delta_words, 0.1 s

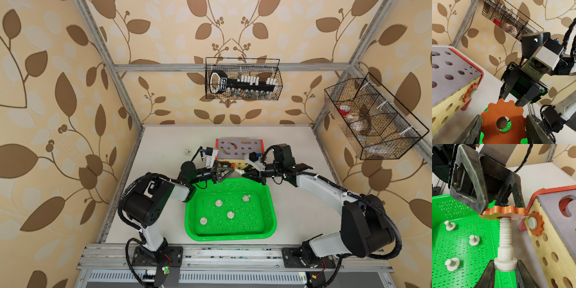R 118 704 408, -88 45 16, 21 4 98, 24. L 55 677 419, 97 -9 22, 13 -57 -81, 50. Camera 875, -1 77 63, 100 1 0

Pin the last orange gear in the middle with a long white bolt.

R left 1 up 2 away 1 tipaway 1 ccw 1 close 24 L right 3 down 3 away 1 tipaway 0 close 41
